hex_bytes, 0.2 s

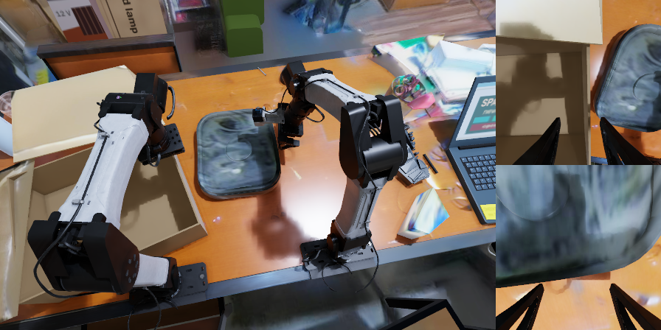R 106 730 454, -23 97 1, 5 0 100, 95. L -211 617 325, -8 98 17, 93 1 37, 55. Camera 783, 0 90 43, 100 0 0

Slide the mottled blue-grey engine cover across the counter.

88086F7E27868239460007AF7B07847FD80984054B
